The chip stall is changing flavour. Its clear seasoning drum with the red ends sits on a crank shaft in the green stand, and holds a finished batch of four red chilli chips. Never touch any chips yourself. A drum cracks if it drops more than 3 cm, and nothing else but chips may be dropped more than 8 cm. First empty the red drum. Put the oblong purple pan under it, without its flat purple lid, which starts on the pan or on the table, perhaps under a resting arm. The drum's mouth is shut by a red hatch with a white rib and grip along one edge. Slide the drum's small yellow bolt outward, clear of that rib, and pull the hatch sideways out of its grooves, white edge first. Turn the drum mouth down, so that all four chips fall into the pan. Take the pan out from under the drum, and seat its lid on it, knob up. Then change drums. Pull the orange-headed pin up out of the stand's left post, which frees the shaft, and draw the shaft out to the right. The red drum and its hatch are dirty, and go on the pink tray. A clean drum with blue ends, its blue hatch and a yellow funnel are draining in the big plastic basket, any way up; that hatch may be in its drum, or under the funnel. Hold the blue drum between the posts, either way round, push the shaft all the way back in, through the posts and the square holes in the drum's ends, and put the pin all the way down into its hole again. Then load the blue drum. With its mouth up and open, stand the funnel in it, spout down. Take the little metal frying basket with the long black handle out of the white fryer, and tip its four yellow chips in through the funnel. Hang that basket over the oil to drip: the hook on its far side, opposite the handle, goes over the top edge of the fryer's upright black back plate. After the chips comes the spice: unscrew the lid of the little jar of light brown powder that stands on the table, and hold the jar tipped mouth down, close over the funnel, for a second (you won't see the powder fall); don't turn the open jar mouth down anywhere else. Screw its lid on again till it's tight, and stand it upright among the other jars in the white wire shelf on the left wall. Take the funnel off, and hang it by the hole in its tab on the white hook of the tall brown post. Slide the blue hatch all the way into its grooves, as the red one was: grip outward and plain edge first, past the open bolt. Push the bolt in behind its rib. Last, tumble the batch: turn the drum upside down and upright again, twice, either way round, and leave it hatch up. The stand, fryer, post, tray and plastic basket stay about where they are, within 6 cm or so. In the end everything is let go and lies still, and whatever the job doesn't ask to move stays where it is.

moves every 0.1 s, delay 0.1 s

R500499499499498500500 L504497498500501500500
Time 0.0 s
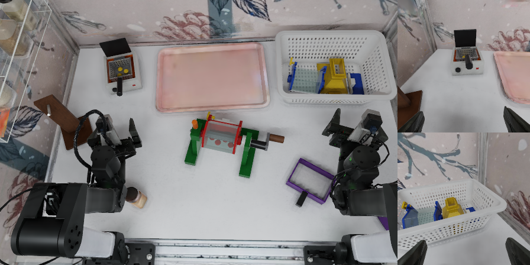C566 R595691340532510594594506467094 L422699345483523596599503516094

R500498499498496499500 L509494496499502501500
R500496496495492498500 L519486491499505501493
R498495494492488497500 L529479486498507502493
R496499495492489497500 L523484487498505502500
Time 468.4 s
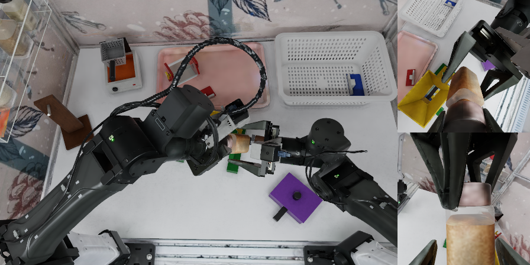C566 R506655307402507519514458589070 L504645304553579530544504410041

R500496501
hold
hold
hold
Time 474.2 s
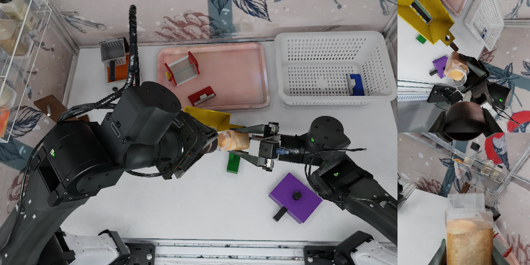C566 R506653308402507521516457589040 L497629298559574533559433544041

R501500496 L496517502496499507490
R501499497 L497518503496499507490
R501500497 L497518502496500507490
R501500497 L497518502496500507490
R501499497 L497518502495500507490
R501500497 L497518502495500507490
R500500497 L497518502496500507490
R501500497 L497518503496499507490
R500500497497499501490 L497518503496499507490
R499500498495499502490 L497518503496499507490
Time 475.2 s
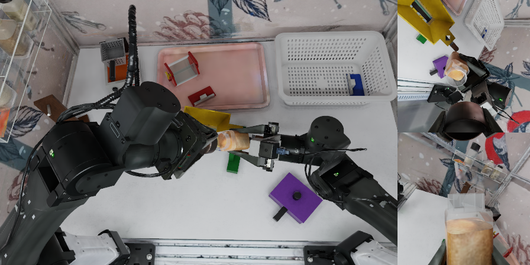C566 R506653308402507521516457589040 L497629298559574533559433544041

R496501499488499503490 L497518502496500507490
R494502500483500505490 L497518502496500507490
R492504502477500506490 L497518502496500507490
R490505503474500507490 L497518502496500507490
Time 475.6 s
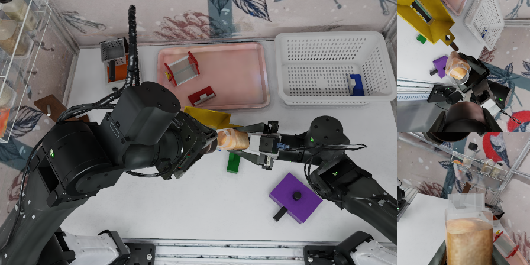C566 R505653308402506521518467593040 L497629298559574533559433544041

R489506503472501507490 L497518502496500507490
R489505503471501507490 L498517503496500506490
R490504503470502508490 L499516503496500506490
R490504504470502508490 L500512502497500504490
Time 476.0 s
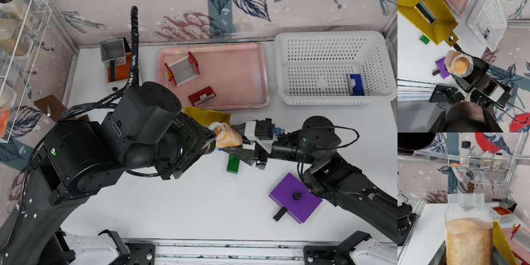C566 R502655310402505520520494598040 L496631298557576532561435545041

R490504504470502508490 L501508501498500503490
R490505504470502508490 L500506501
R490504504471502508490 L500506501
R490503504471502508490 L501506501
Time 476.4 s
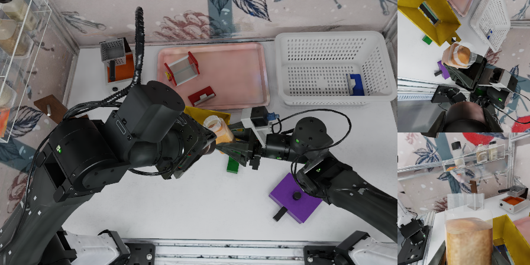C566 R499656311402503521522523595040 L496632298556577532562436546041

R490503504471502508490 L501506501
R490502505471502508490 L501506501
R490501505471502509490 L501506501
R490499506472502509490 L501506501
